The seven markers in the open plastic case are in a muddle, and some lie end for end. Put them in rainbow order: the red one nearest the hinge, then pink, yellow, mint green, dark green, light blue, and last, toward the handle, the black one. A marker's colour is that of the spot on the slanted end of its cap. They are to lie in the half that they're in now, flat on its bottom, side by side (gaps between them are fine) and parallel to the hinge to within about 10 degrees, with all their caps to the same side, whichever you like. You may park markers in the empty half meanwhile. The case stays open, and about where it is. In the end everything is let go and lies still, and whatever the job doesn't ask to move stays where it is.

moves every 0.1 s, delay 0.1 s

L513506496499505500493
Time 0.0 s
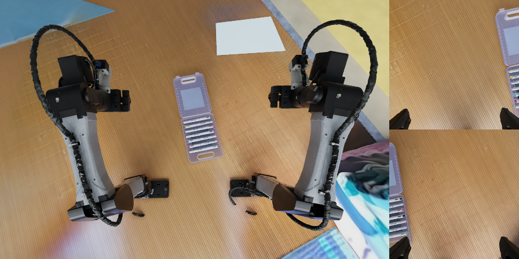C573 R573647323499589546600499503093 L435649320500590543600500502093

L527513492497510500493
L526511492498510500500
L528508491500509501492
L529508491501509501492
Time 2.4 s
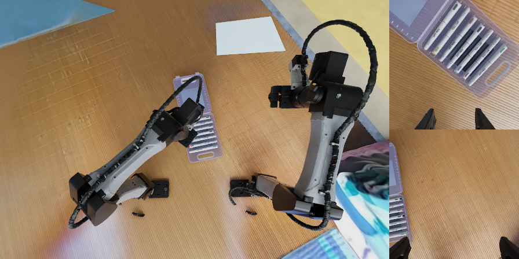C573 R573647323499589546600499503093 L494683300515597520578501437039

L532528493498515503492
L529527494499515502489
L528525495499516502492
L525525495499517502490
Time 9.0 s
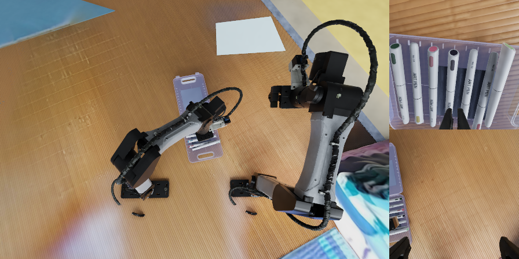C573 R573647323499589546600499503093 L508707312508599506532503405008

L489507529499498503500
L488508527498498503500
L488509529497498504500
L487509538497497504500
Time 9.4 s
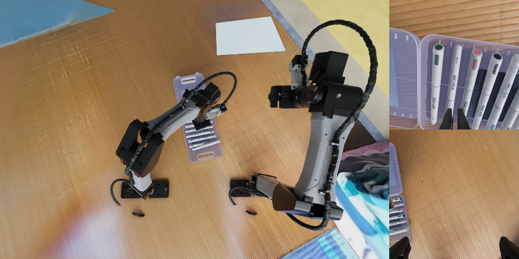C573 R573647323499589546600499503093 L506707323507599507535504406008

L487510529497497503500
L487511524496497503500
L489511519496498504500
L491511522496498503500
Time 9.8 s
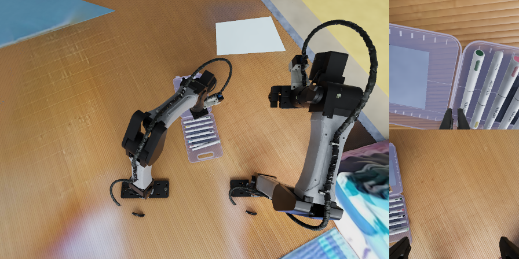C573 R573647323499589546600499503093 L503707334506600507539504408008

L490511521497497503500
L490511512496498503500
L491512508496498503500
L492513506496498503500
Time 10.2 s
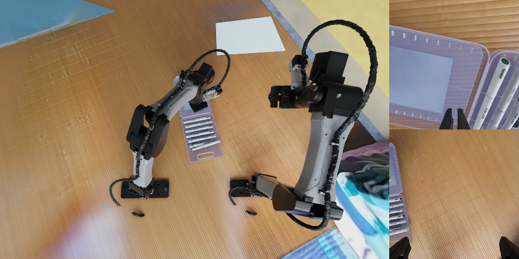C573 R573647323499589546600499503093 L502707340506600508541504409008

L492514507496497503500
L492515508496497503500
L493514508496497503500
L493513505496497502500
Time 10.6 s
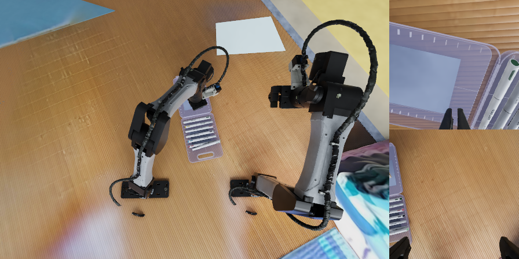C573 R573647323499589546600499503093 L501708343505600507543504410008

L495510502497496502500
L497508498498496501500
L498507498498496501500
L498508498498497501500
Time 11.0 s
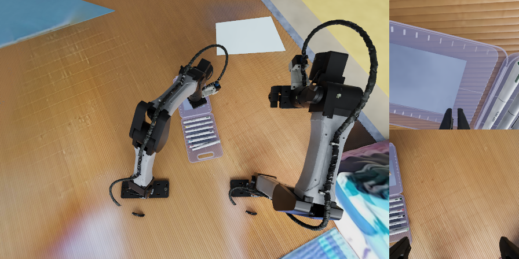C573 R573647323499589546600499503093 L501708344505600506544504410008

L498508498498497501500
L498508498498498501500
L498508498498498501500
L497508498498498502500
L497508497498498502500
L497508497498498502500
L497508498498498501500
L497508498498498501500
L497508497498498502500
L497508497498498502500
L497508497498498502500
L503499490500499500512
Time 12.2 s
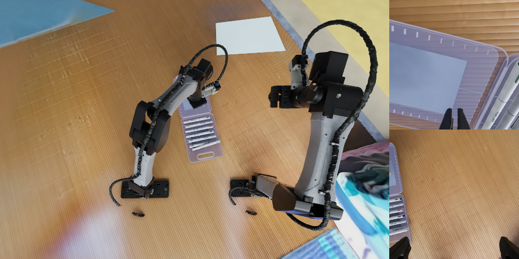C573 R573647323499589546600499503093 L501708344505600506544504410008

L510490483502501499512
L513490470502502498508
L518488462503503497500
L515491468503502497500
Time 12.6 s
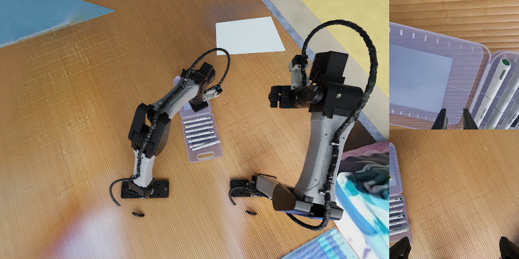C573 R573647323499589546600499503093 L504706336505600506542503409019

L515496470503500497500
L515500469502500497500
L515501463
L517498461502500497500
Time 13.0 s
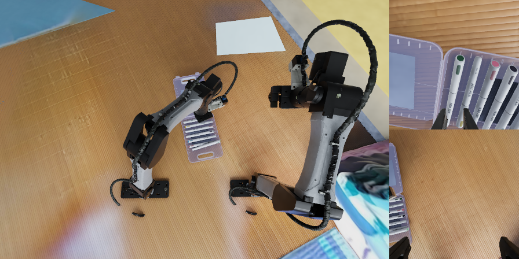C573 R573647323499589546600499503093 L508706324506600506539503408019

L519497461502500496500
L518498462502500496500
L516499466502499496500
L513500470501499497500
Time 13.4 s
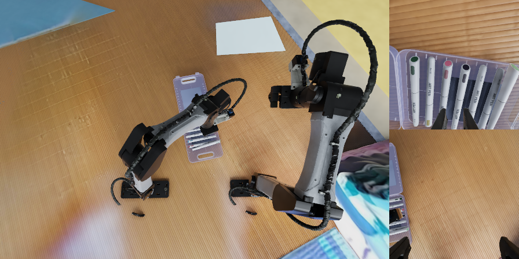C573 R573647323499589546600499503093 L514705311509599506535503406019

L511500476501498497500
L508500481501498497500
L505500488501498498500
L504501489
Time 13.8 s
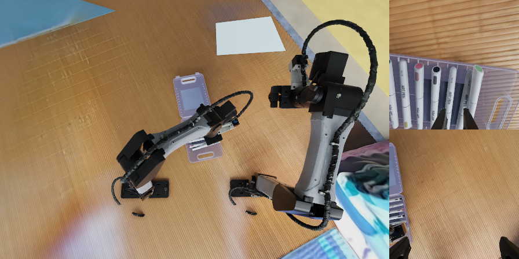C573 R573647323499589546600499503093 L517705304510599506534502406019

L504502491501499499500
L503503490
L502502490500500499500
L502502491
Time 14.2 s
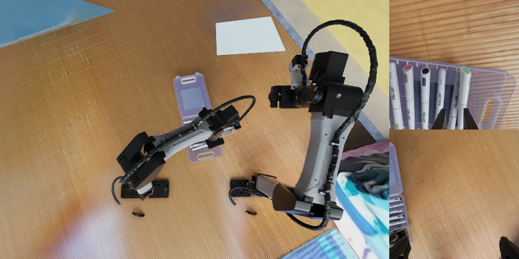C573 R573647323499589546600499503093 L519706301510599505534502406019

L502501493
L500503496501501500500
L499504499500502501500
L498504500
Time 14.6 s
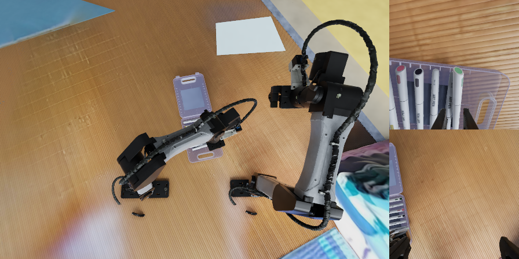C573 R573647323499589546600499503093 L519706299510599505533502406019

L498504500
L498504500
L498504500
L498504500
L499504499
L499504499
L499504499
L498504500
L498504500
L498504500
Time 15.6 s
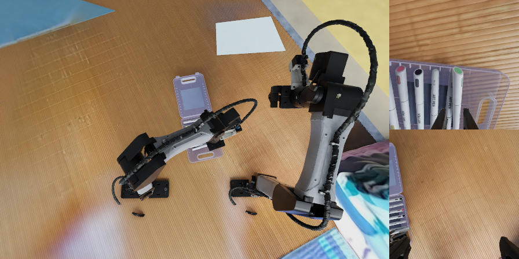C573 R573647323499589546600499503093 L519706299510599505532502405019

L499504499
L499504499
L495517497497502505500
L492530495495504509500
L490537494493504511500
L489537493493503511500
L491529495495502508500
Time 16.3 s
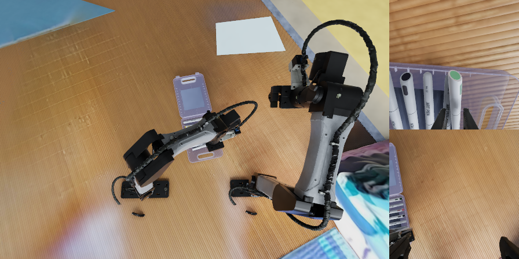C573 R573647323499589546600499503093 L517714298501600499529499404019

L493522496496501507500
L494517496497500505500
L495516496497500505500
L495516497497499504489
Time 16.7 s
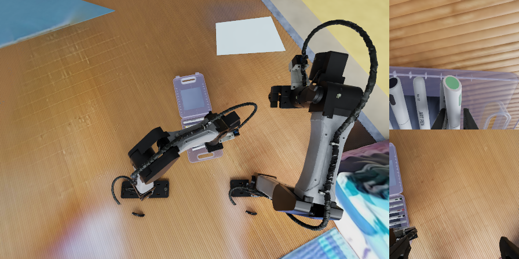C573 R573647323499589546600499503093 L517715298500600498528499404019

L495516498497498504489
L496514496497498503494
L497511495497498502500
L502490498501499496500
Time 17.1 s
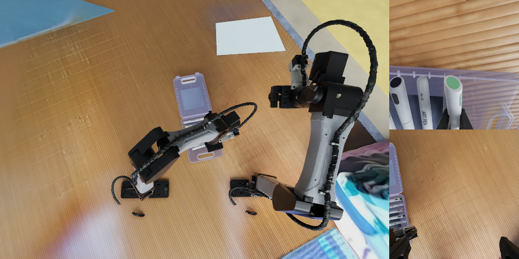C573 R573647323499589546600499503093 L517715299499600500529500404011

L506469502505499490500
L504471512505497491500
L502477521504496493500
L496491532502495497500
L490498541501495500500
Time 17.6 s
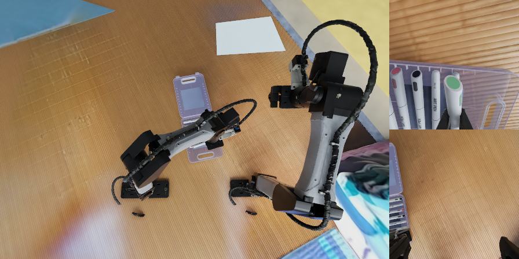C573 R573647323499589546600499503093 L517708303507600505531502405011

L490501536500496501500
L489502536
L489502536499499502500
L488501542499498502500
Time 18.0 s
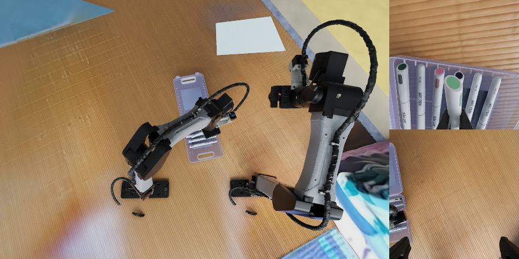C573 R573647323499589546600499503093 L514708315507600506536503407011

L486502544499498502500
L485502542498498502500
L485502540498499503500
L486503537498499503500
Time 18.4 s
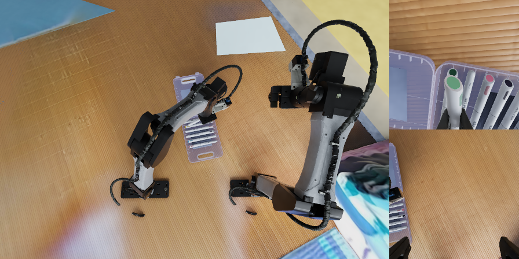C573 R573647323499589546600499503093 L510708331506600507540504409011

L487503531497499502500
L488504525497499502500
L490503519497499502500
L494503511497500502500
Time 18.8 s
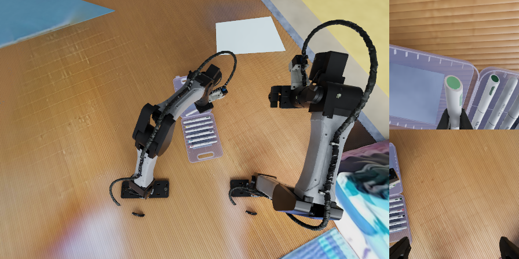C573 R573647323499589546600499503093 L507708341505600507542504409011

L495505508497499502500
L495506508497499502500
L494507509497498502500
L493507510497498501500
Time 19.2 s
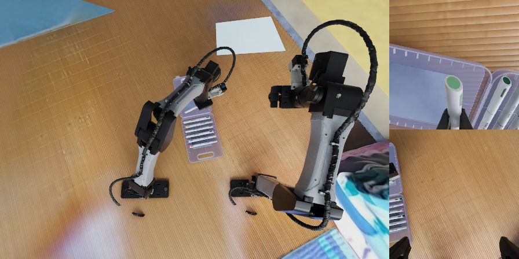C573 R573647323499589546600499503093 L507709344505600506542503410011

L493506509497498501500
L495505507498498501500
L498502503499498500500
L501499500499497500500
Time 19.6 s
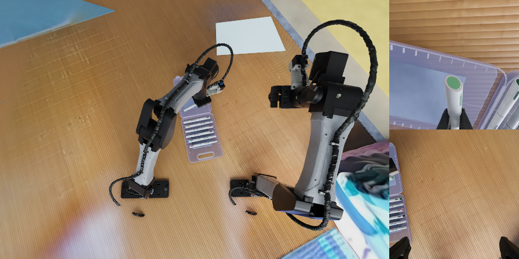C573 R573647323499589546600499503093 L506709346504600505544503410011

L501499500499497500500
hold
hold
hold
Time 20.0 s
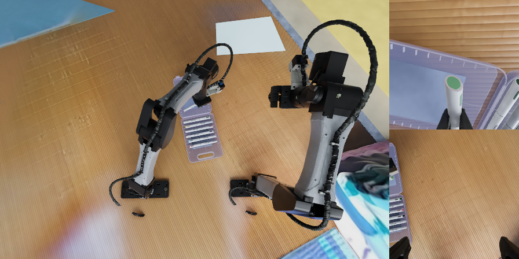C573 R573647323499589546600499503093 L506709346504600505545503411011

hold
L500502499
L499504498
L500504499
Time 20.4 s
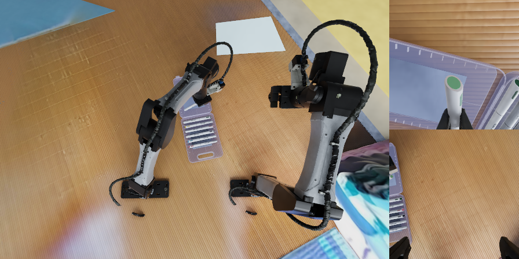C573 R573647323499589546600499503093 L506708346504600506546503411011

L500503499
L500503499
L500503499
L500503500
L500503500
L498514496496500502500
L496526492493500504500
L495532490491500505500
L495532490491500505500
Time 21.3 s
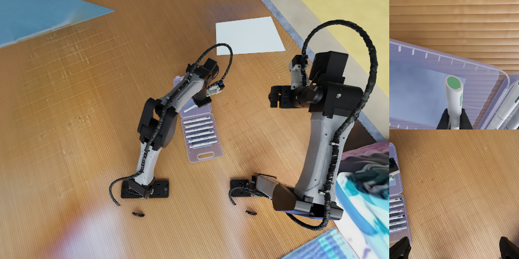C573 R573647323499589546600499503093 L505714345501600501547500411011

L495525492493500504500
L496521492494500503500
L495523492494500503500
L495524491494501504500
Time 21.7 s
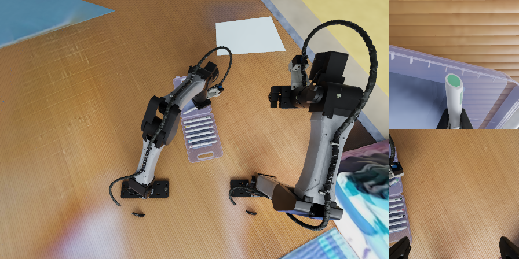C573 R573647323499589546600499503093 L505717345500600498547498412012

L496520492495501503507
L497516494496501502507
L497512495497501502506
L497507497499501501500
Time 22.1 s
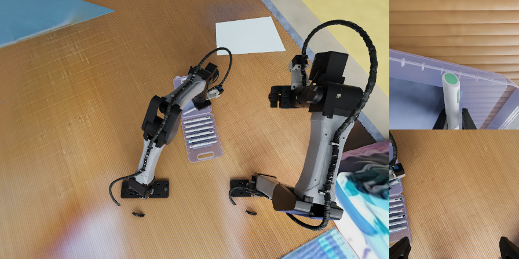C573 R573647323499589546600499503093 L505718344499600496546497412017

L499486502504501498500
L502464505509500495500
L503461497510504495500
L504461487511507494500
L503472473509509495500
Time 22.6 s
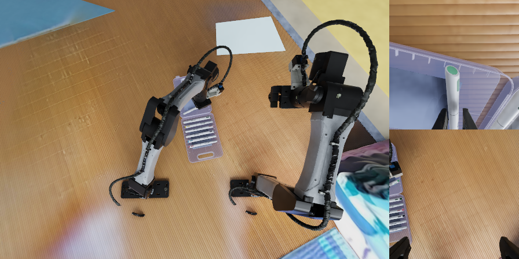C573 R573647323499589546600499503093 L505711343503600502546500411018

L504486463506511497500
L506493471505509498500
L506494472505509497500
L505493471506509497500
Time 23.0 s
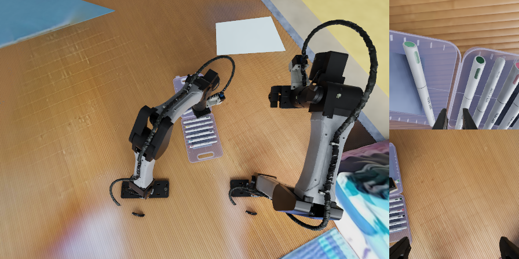C573 R573647323499589546600499503093 L506709331503600502538501408018

L503492470505508497500
L505490471506508496500
L506491476506508496500
L504493478505507497500
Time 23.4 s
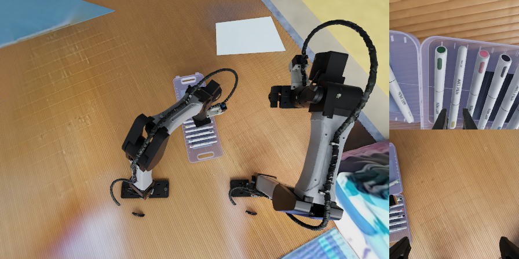C573 R573647323499589546600499503093 L506709320504600503532502405018

L503493482504506497500
L502494489504504497500
L501496491504504498500
L501497491503504498500
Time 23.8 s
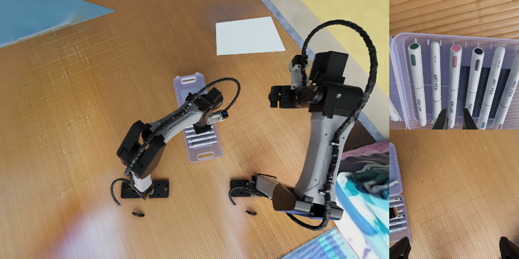C573 R573647323499589546600499503093 L506708316505600504528502404018

L501497490503505498500
L501497490503505498500
L501496491503505498500
L501496493503505498500
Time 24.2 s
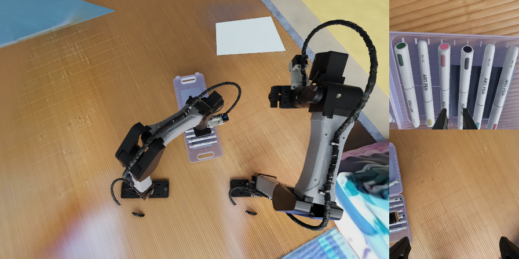C573 R573647323499589546600499503093 L506709312505600503525502403018

L500497497502503499500
L498499499502501499500
L498498500
L498498500
L498498500
L498498499
L498498499
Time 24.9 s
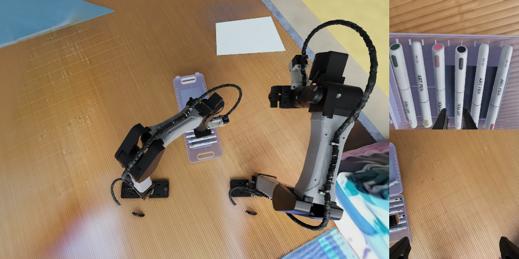C573 R573647323499589546600499503093 L507710312505600503524502403018

L499497499
L500496501
L500496501
L499496501
L499496500
L499496500
L500496500
L499496500
L497508498499502502500
L495520496496504505500
L494528494494504507500
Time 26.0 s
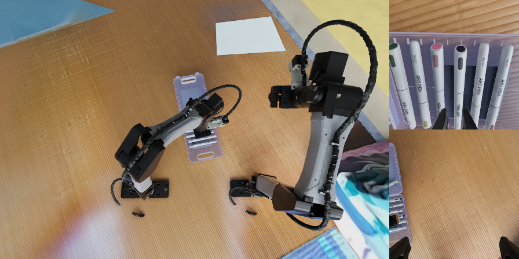C573 R573647323499589546600499503093 L506710311505600503524502403018

L492534493492503508500
L492529493493502507500
L493523494495502506500
L495518494496502505500
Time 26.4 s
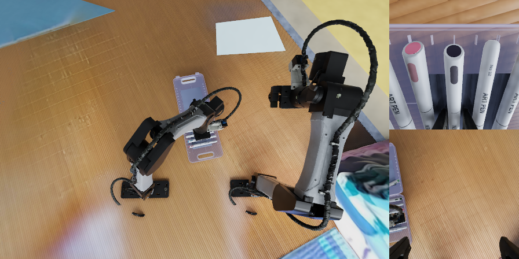C573 R573647323499589546600499503093 L505718310498600496523497403018

L494520494495502505500
L493520495496501505490
L493519495496500504490
L496513494497501502495
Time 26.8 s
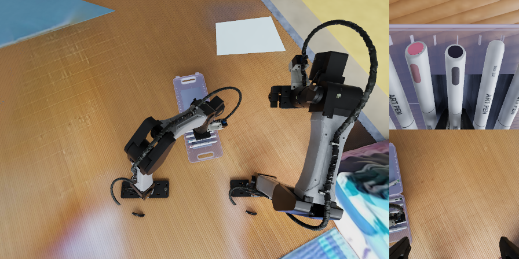C573 R573647323499589546600499503093 L505718311497600497523497403012

L497508495498501501500
L502487499503501496500
L505466503509501491500
L510462494510500489500
L515463485510500488500
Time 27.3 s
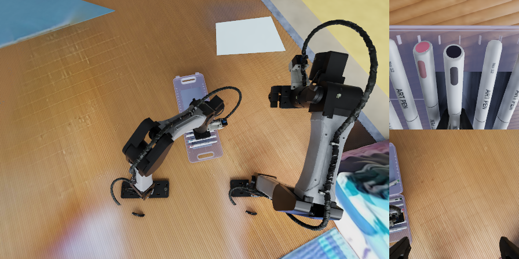C573 R573647323499589546600499503093 L505712311502600502523502403012

L514480472505500492500
L511496468501499496500
L507501472499498497500
L506499479500497497500
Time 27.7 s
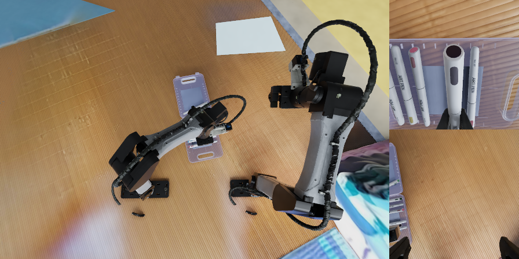C573 R573647323499589546600499503093 L509708302507600505521504402012

L505497485501497496500
L505497487501498497500
L504498489501498497500
L504499490
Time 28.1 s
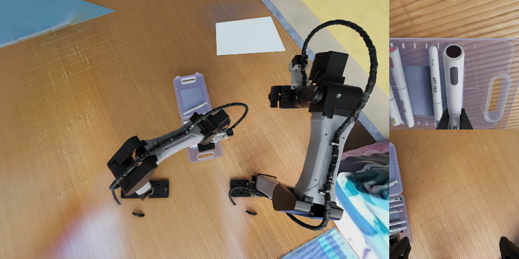C573 R573647323499589546600499503093 L511708298508600505523503403011

L502499490
L502498491500499498500
L502499495500500499500
L501500499500501499500
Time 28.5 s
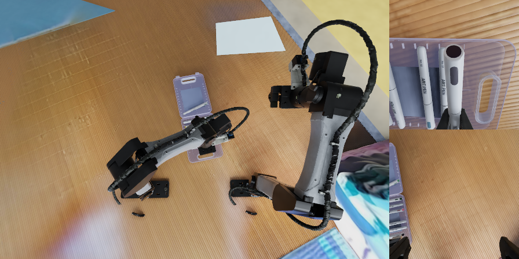C573 R573647323499589546600499503093 L511709295508600505523503403011

hold
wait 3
L498512497497502503500
L495524495495502507500
L492532494493502510500
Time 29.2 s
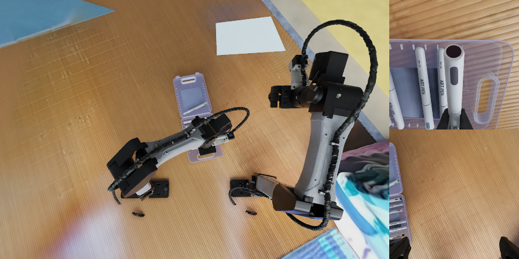C573 R573647323499589546600499503093 L511710295507600503523502403011

L491534493493501511500
L491527494494501509500
L492521495495500507500
L493517496496500506500
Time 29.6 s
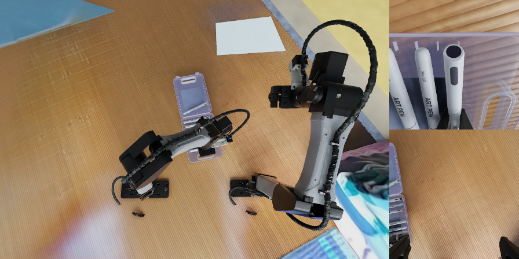C573 R573647323499589546600499503093 L509718294498600497522498403011

L493518495496501506500
L493517495496501505507
L493515496497500505507
L495511497498500503505
